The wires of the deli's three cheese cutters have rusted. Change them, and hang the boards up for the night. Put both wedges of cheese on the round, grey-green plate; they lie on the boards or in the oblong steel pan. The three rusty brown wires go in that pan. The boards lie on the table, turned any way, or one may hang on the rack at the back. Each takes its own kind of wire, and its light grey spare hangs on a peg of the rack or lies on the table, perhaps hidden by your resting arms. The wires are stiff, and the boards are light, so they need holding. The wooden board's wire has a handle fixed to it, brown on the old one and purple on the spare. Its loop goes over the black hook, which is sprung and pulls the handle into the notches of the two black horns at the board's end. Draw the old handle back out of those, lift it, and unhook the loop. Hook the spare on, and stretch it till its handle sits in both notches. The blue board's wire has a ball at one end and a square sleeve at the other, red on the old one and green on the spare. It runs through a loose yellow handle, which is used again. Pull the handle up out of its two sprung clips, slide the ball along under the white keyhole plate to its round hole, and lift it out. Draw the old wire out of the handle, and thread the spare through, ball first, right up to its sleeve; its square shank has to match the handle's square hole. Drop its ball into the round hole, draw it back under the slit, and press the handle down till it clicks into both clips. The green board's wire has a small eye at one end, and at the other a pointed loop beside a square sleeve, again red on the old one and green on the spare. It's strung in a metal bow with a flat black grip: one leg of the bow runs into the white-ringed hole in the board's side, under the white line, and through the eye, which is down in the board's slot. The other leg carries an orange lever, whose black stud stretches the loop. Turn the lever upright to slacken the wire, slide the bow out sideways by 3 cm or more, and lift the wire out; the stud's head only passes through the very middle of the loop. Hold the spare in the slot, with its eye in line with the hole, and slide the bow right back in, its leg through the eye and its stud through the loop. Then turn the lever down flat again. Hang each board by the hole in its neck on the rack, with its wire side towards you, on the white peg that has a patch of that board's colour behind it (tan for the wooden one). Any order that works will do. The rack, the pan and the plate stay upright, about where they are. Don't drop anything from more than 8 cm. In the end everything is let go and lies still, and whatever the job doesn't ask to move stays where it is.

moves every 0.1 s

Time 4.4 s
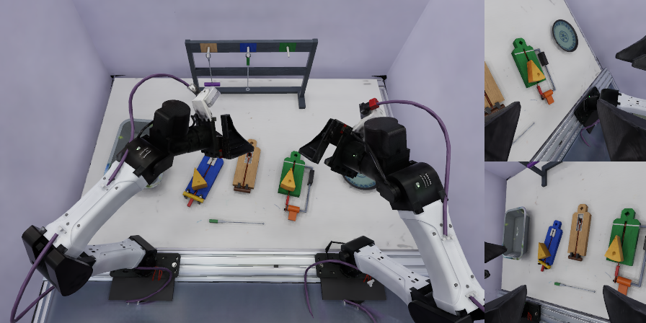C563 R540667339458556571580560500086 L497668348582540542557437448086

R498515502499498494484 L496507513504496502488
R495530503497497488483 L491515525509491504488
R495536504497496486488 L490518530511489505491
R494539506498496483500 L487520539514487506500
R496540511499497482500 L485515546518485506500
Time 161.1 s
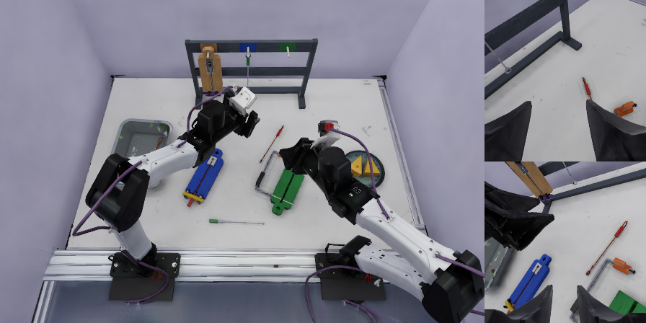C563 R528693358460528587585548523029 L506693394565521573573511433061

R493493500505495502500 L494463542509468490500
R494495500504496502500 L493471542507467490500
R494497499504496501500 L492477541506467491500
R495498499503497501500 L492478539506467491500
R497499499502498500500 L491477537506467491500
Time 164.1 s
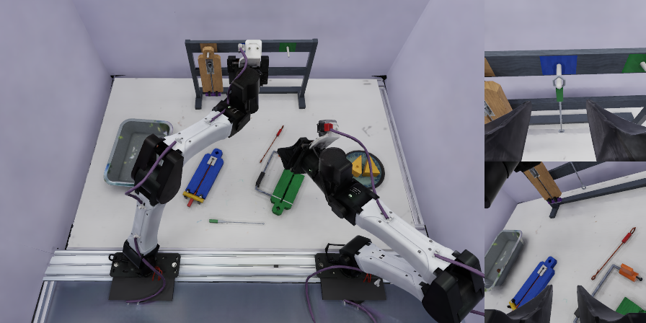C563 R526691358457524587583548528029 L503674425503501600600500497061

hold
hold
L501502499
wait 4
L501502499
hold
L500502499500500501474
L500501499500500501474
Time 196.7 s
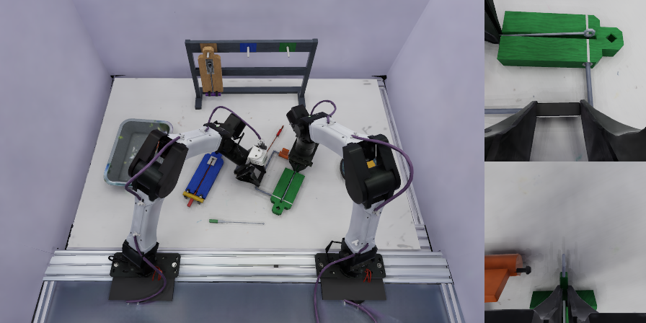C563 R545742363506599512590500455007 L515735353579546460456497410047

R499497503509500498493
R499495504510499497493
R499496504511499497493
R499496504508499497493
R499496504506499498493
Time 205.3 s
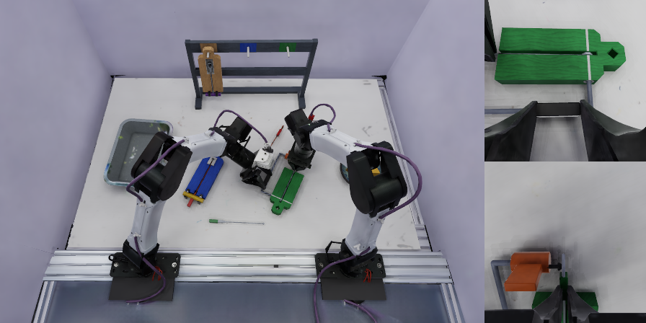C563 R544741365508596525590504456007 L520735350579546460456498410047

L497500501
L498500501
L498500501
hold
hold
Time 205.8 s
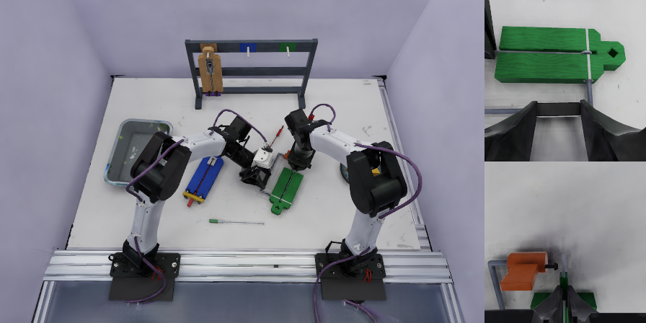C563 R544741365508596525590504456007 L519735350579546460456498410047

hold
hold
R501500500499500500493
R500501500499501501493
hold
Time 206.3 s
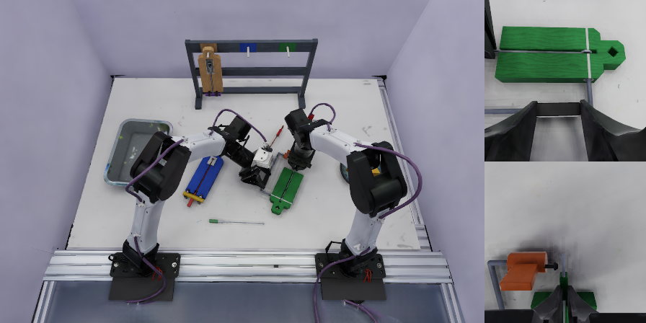C563 R544741365508596525590504457007 L519734350579546460456498410047

R499502500
R499502499
R499502500
R499502500
R499502500
R499502500
R499502500
R499502500
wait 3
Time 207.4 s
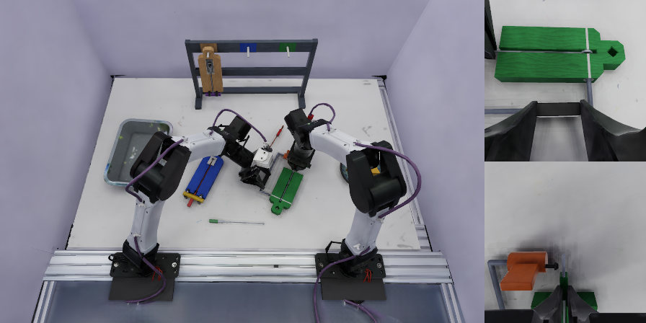C563 R543741365507597524590504457007 L519734350579546460456497410047

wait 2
L503501500
L504501499501501499490
L506501499
L507501498501502499490
L509501498
L510501499501502499490
L511501498
L513501497
L513501497
L512501497
L511501498
L510501498
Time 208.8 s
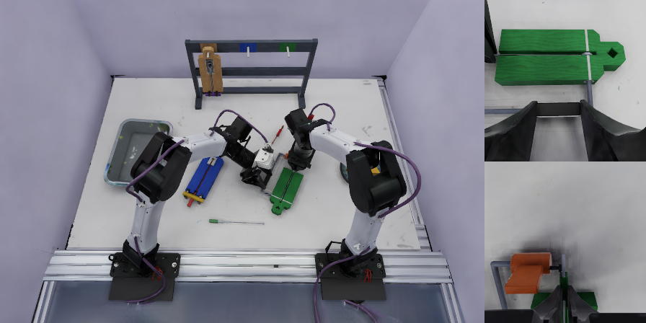C563 R543741365507597524590504457007 L520734350579546460456499410047

L509501498
L509501498
L508501499
L507501499
L505501500
L502501501
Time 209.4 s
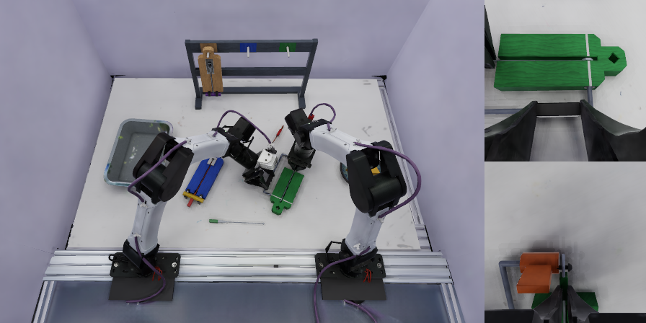C563 R544741365507597524590504456007 L522734349579547460455499411047

hold
hold
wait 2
R498500499
R498500499
R498500499500500501514
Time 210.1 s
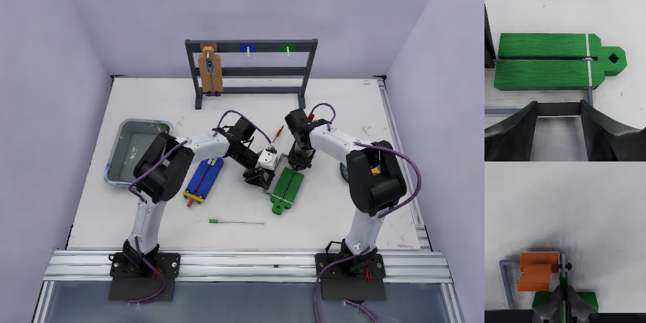C563 R544741365508597524590504456007 L522735349579546459455498411047

R498500499500500501508
R498500499500500501506
R500500498
R501500497
R501500498
R501500498
R502491498
R502482498
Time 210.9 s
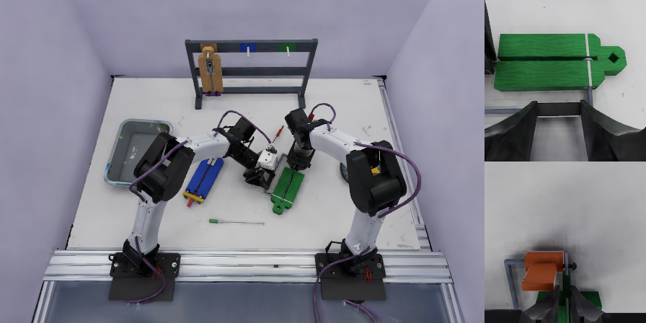C563 R543741365507597524590505456014 L522735350579546459455499411047

R499477502500499499500
R496472509503499499500
R496476512504499499500
R497482512505500499500
R497488510504500498500
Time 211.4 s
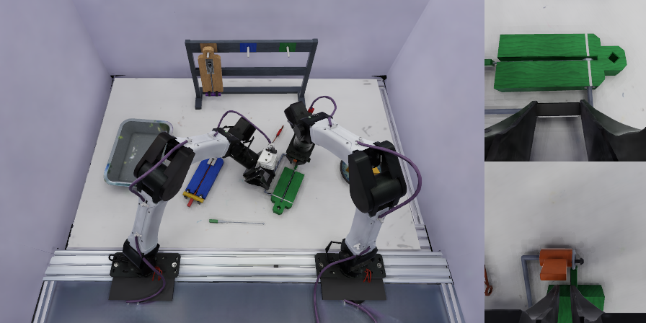C563 R542736368506596526589506456014 L522735350579546459455499411047

R498491509503500498500
R497492510504499497500
R499494509503500497500
R500497506502500496500
R502498505501500496500
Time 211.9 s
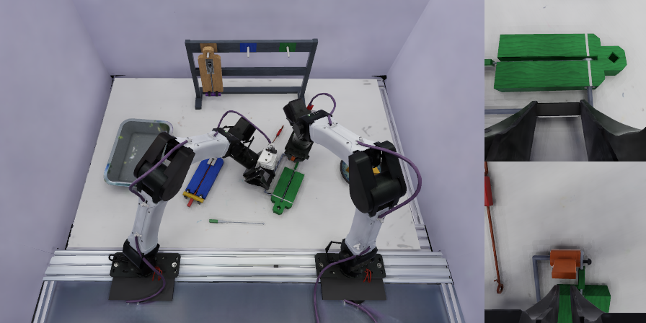C563 R541734370505596529590509456014 L522735350579546459455499411047

R502499504501500496500
R503500503501500496500
R503500502501500496500
R503500502500500496500
R502500501
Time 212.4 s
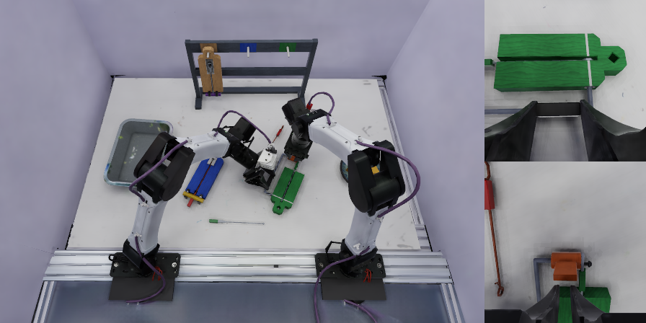C563 R541733371507595530590507456014 L522735349579546459455499411047

R502500500
R502500499
R501500498
hold
hold
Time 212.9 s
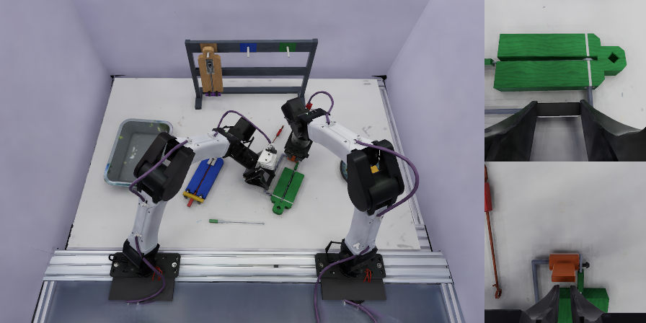C563 R542733371509595529590505456014 L522735349579546459455498411047

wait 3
R502501505
R504501510
R507502515
R508502518
R511503519
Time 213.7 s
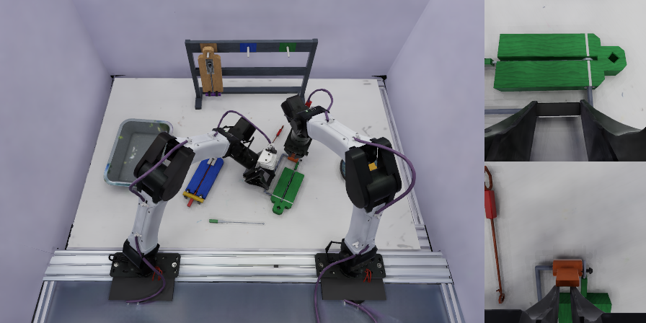C563 R542734374509595529590505456014 L522735349579546459455499411047

R512503520
R512503521
R511503520
R509502517
R507501512
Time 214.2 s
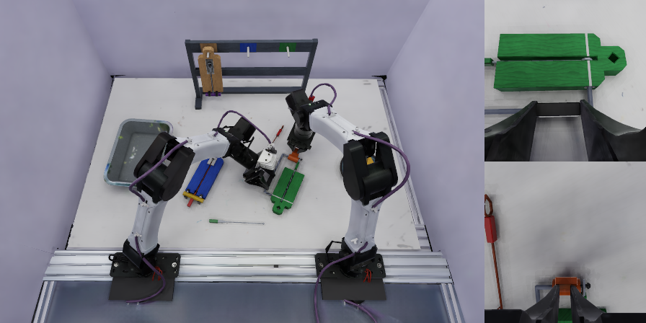C563 R545735379510595528590504456014 L522735349579546459455499411047

R504501508
R503502507
R503506507
R502510507
R502514507
R502518507
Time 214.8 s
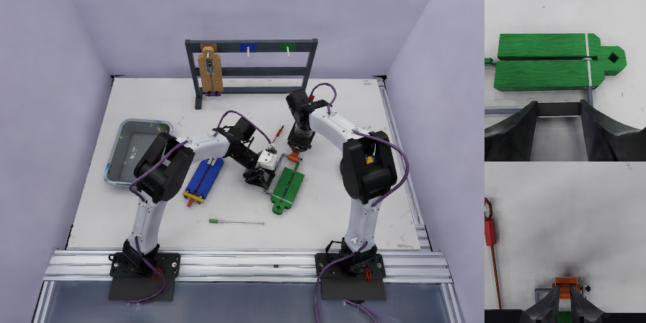C563 R545736380510595529590504456014 L522735349579546459455499411047

R502520506
R502522504
R502524502
R503525501
R503523500
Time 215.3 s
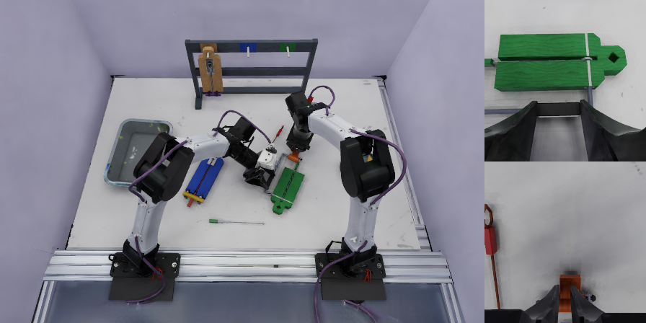C563 R545739382509595531590505456014 L522734349579546459455498411047

R503520499
R504519498
R504518498
R504505497
R505491496
R506477495
R506464495
R505465496
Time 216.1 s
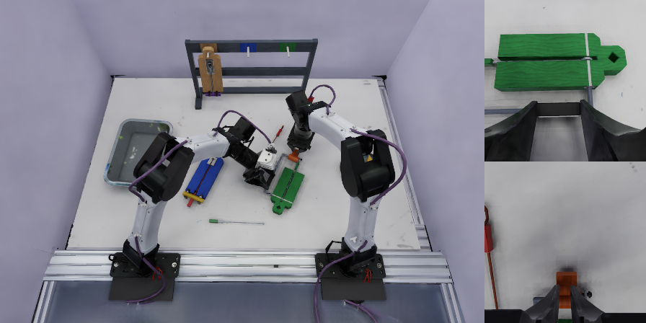C563 R545738381510595528590504456014 L522734349579546459455499411047

R503469499
R503477498
R503480498502499502500
R502480500503499503500
R501480501503499503500
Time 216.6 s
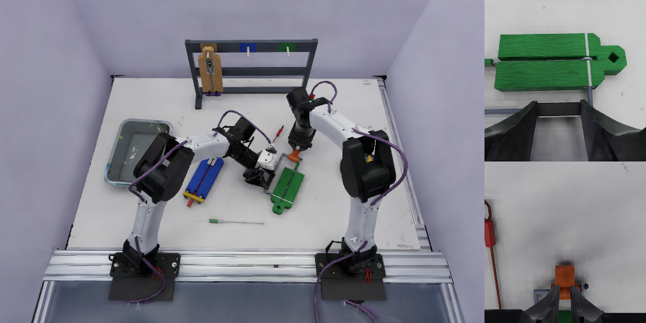C563 R546734380510596527590503456014 L522734349579546459454499411047

R501482501503500503500
R500488501
R499496501
R498501501
R499502501
